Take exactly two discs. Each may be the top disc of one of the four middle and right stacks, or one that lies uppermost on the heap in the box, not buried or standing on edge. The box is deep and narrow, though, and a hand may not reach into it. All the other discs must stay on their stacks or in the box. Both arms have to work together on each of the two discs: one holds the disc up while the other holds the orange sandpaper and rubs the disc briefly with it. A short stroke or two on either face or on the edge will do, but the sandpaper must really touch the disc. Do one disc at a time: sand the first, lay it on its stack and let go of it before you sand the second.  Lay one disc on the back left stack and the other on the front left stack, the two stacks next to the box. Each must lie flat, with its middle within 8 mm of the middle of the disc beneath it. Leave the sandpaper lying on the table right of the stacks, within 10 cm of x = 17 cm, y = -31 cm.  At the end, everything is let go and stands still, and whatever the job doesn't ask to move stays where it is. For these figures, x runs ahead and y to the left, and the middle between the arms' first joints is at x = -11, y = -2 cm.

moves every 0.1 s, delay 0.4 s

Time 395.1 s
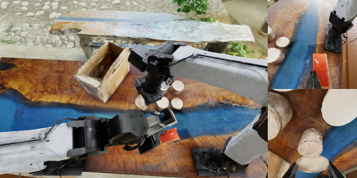C562 R509623305483598493546502411054 L525609267582556511524483404001

R500510498
R501510498
R501510497
R500510497
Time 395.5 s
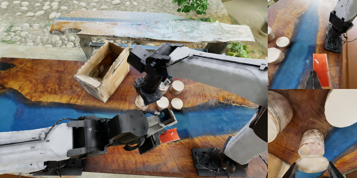C562 R509625305483598492547501411054 L525609267582556511524483404001

R501510497
R501510497
R501510497
R501510497
R501510497
R501510497
R502509498
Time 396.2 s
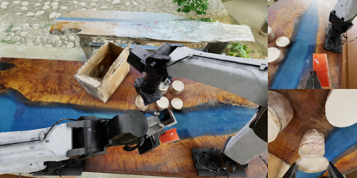C562 R509625305483598492547501411054 L524609266582556511524483404001

R502506498
R502503499
hold
R502501500
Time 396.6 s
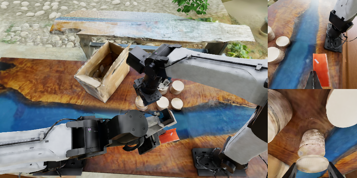C562 R508627305484598492547500412054 L524609266582556511524483404001

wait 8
R501503500
R500505501
R499505501
R497505502
R497504502
R497504502
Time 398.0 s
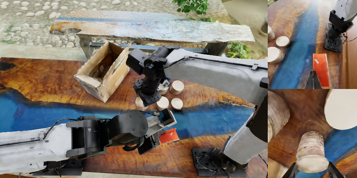C562 R509628305485598491547499411054 L524609266582556511524483404001

R497503502
R497502501
R498501501
R498500501
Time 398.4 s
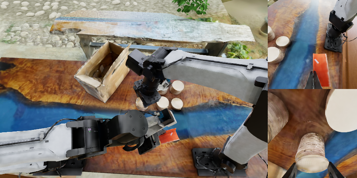C562 R509630305485598491546498411054 L524609266582556511524483404001

R498500501
hold
hold
hold
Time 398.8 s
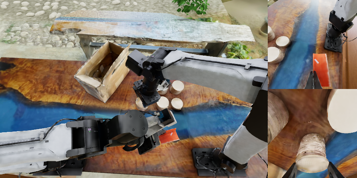C562 R508630305485598491546499411054 L524609266582556511524483404001

hold
R498498501501500501519
R497496502502500501519
R498496501501500501514
R498496501
R498496501
R498496501
R499492502
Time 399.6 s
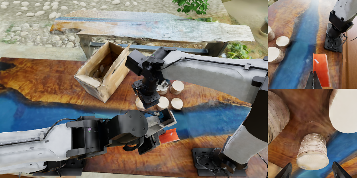C562 R508630305485598491546499411072 L524609266582556511524483404001

R500488502
R502476504
R505464505
R515463514502500501500
R526467521503499501500
R533473525504499501500
R534475529506497501500 L505501503
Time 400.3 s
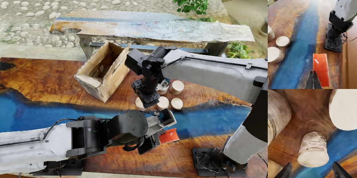C562 R507628306485598491546499411072 L524609266582556511524483404001

R531475530508496502500 L509502506
R531476532508495503500 L512503509
R532476533509495504500 L524503517500498500500
R532476534509494504500 L534500525501497498500
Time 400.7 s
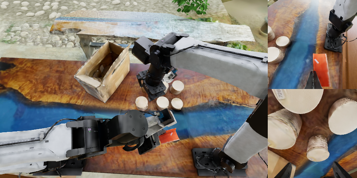C562 R514622313485599493544500410072 L524609266582556511524483404001

R531475534510494504500 L542497530501497497500
R529475534510494504500 L542498532501497496500
R528476532510494504500 L543498531501498497500
R528477531509494503500 L543499531502499497500
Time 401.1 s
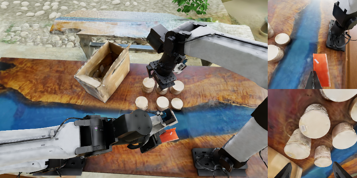C562 R524619323483599498544505410072 L527613268579560511526483405001

R520481523508494503500 L533498523502500497500
R518482522507494503500 L532500523501500497500
R519486522506495503500 L533502524501500498500
R521484527507495503500 L540504529501499498500
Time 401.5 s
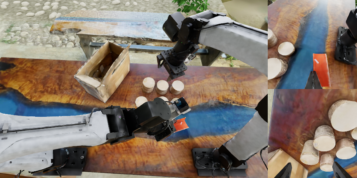C562 R535615334481598506545514412072 L540616279578560516531483407001

R517488522505496503500 L531504523
R512492516503496502500 L530505523500500500500
R507494510502495502500 L532506525500499500500
R505493510503495502500 L538508530
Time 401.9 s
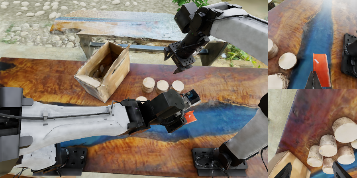C562 R541611341479597511546519413072 L548617284578560517533483407001

R504493508503496503500 L526512524
R503493506502497503500 L524517523499499503500
R501494505502498502500 L526519523499499504500
R499494504502498502500 L532518526
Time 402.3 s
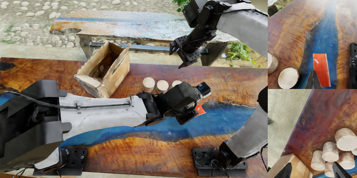C562 R546610346479597513547522414072 L559617291579558520535483408001

R499494504502498502500 L527526524500499503500
R499494504502498502500 L519531520499499503500
R499494504502498502500 L514533515499499503500
R499494504502498502500 L509524511
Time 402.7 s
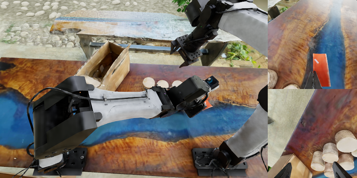C562 R547610347479597514547522415072 L570620299579558521537483409001

R499494504502498503500 L506519510
R499494504502498503500 L506515509
R499495503501498502500 L507516509
R499495503 L507517509
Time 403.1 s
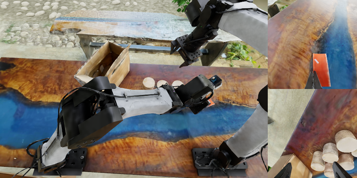C562 R547610347479597514547522415072 L575627302577560521538484409001

R499495503 L507516509
R500497502 L507511509
R500497502 L508508509
R500497502 L508509509
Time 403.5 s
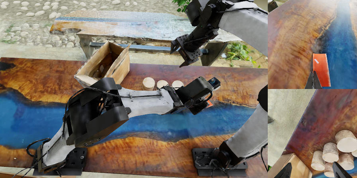C562 R547609347478597514548523415072 L576631303576561521538484409001

R500497502 L508510509
R500497502 L506509509
R500497502 L505507508
R500497501 L505504508
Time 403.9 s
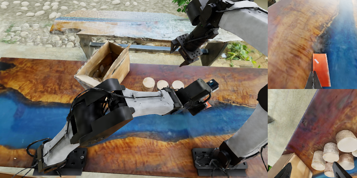C562 R547609347478597514548523415072 L576634303576562521538484409001

L505503508
L505504508
L505504508
L505504508
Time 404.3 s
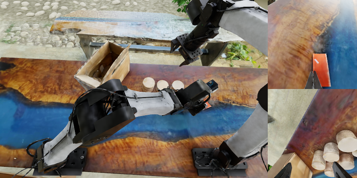C562 R547608347477596514548524416072 L577636303576562521538484409001

L505504508
L504504508
L503504507
L501503505
L502501503
L502500502
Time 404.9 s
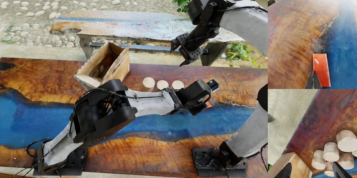C562 R546608347477596514549524416072 L578636304576561521538484409001

L501501502
L501501502
L501501502
L501501502
L501501502
L501501502
L501502502
L501501502
L501505502
L501508502
L501508501
L500506501
L500503501501500500526
L500502501501500500526
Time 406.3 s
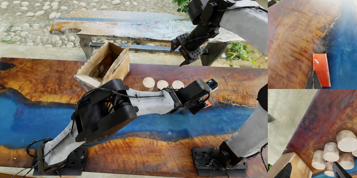C562 R546608347477596514549524416072 L578637305577560522539484409001

L499503501500501501517
L499503500
L499503500
L499504501
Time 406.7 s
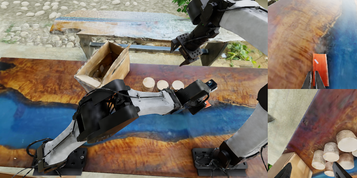C562 R546608347477596514549524416072 L578638305577560522539484409017

L497500500
L494497499
L487488497
L480479495
L474461493
L475441493
L481440494502501497500
L485452495
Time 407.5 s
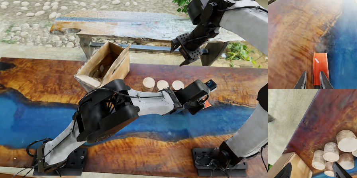C562 R546608347477596514549524416072 L577639305576561522539484409025

L487478495
L488498495499501504500
L489503495498501504500
L490500496499501503500
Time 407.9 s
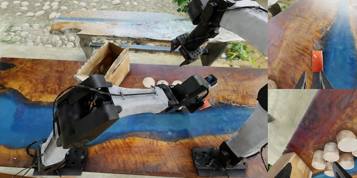C562 R546608347477596514549524416072 L572622304578558523539484409025

L492498497
L492497497
L492497497
L492496497
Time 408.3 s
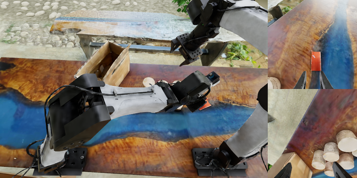C562 R546608347477596514549524416072 L570622303577559523539484409025

L492497497
L493496497
L493496497
L493496497
L493495497
L493495497
L494494498
L495492498
L495492498
L496492498
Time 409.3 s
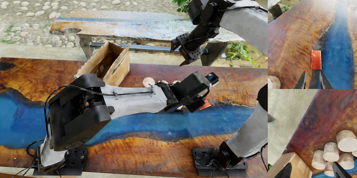C562 R546608347477596514549524416072 L570623303577560523539484409025

L496491498
L496491498
L496491498
L496491498
L496491498
L496491498
L496492499
L498494499
L499498499
L499502499
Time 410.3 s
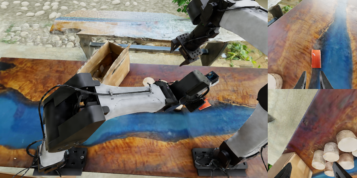C562 R546608347477596514549524416072 L569621303577560522539484409025

done
